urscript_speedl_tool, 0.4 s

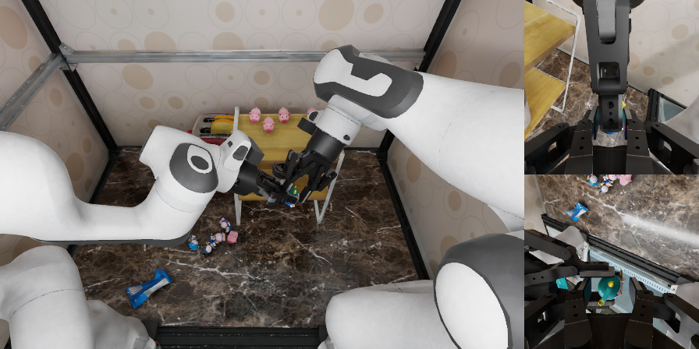R 80 551 407, -49 73 -47, 82 57 4, 44. L 62 552 401, 82 57 6, 30 -34 -89, 26. Camera 892, 0 77 64, 100 0 0

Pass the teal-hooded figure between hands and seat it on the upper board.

speedl(in_tool([0.000, -0.001, -0.001, -0.01, 0.00, 0.00]), a=5) # right
rq_move(253) # right
speedl(in_tool([0.000, -0.001, 0.000, 0.00, 0.00, 0.00]), a=5) # left
rq_move(255) # left
